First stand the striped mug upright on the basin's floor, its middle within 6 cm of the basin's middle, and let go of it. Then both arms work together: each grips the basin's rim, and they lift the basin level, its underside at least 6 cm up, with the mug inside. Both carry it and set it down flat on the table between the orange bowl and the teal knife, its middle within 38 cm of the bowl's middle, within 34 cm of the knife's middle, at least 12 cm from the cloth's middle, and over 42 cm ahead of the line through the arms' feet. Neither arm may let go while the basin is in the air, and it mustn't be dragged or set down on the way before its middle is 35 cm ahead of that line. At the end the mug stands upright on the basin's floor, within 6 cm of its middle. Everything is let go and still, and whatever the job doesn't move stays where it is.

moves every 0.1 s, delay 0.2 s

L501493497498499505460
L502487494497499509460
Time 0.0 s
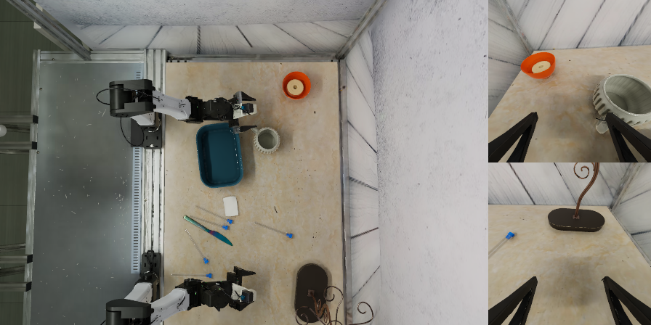C586 R507809150586549490493492401096 L509804315588548508506504400095

L506475489494497514472
L508466484492496517494
L505471480491495523500
L499483479491494528500
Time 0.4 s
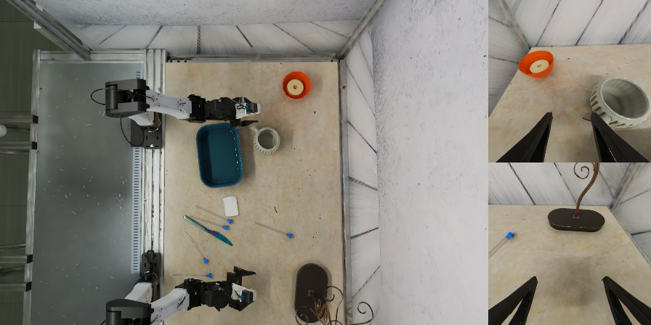C586 R507809150586549490493492401096 L511799313584554506507502400052

L494496476491494531500
L493506474491494533500
L492516472491494534500
L493517471492493533500
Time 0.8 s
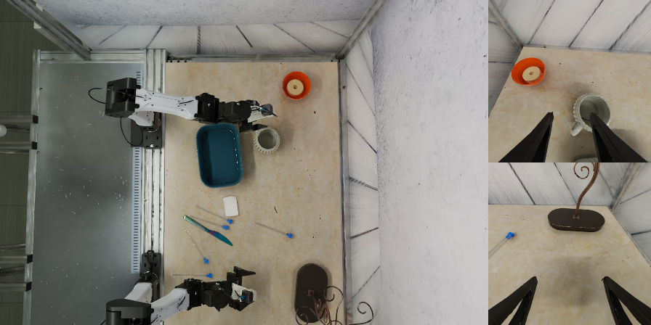C586 R507809150586549490493492401096 L517787305573568502509494401051

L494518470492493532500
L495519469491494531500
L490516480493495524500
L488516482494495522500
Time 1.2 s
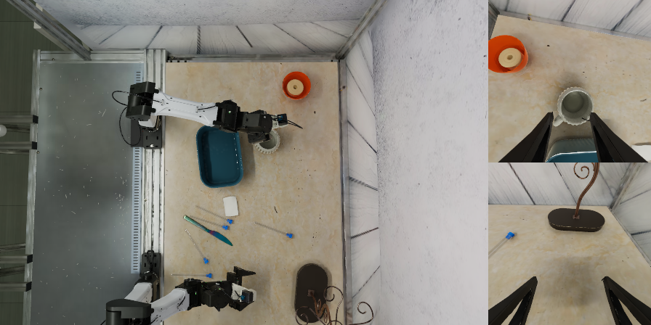C586 R507809150586549490493492401096 L521789295552586499516489402051

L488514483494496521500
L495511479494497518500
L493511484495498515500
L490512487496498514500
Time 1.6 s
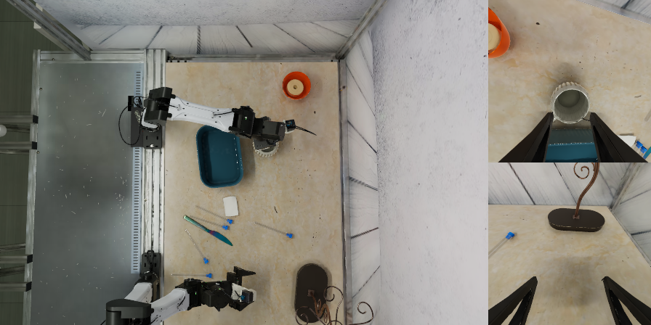C586 R507809150586549490493492401096 L522793289535593495522487403051

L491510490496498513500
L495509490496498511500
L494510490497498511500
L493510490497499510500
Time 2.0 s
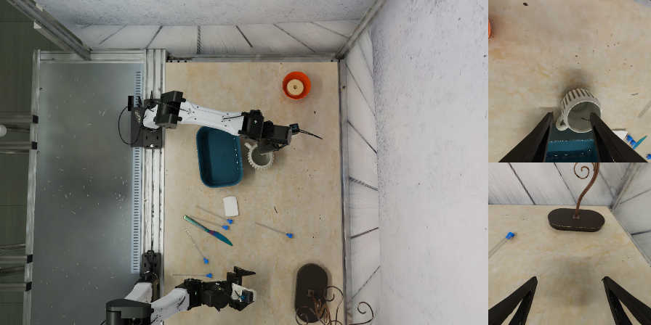C586 R507809150586549490493492401096 L523796286526596492525486404051

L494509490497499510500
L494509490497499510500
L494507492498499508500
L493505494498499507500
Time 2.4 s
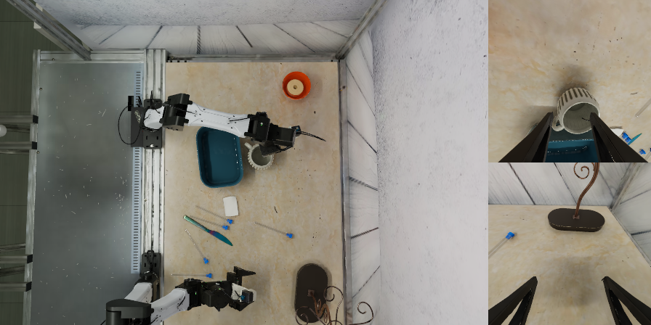C586 R507809150586549490493492401096 L523799284519598490527485405051

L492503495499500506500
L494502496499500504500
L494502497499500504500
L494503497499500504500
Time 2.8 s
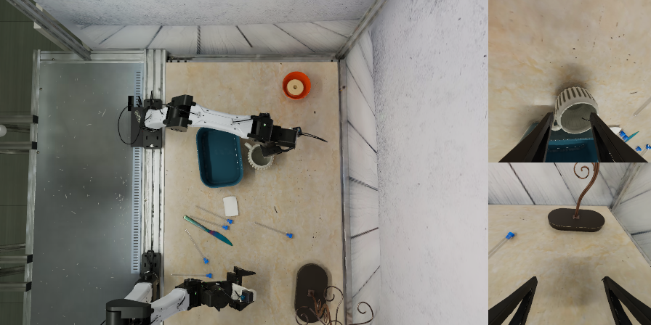C586 R507809150586549490493492401096 L523799283516598489528485405051

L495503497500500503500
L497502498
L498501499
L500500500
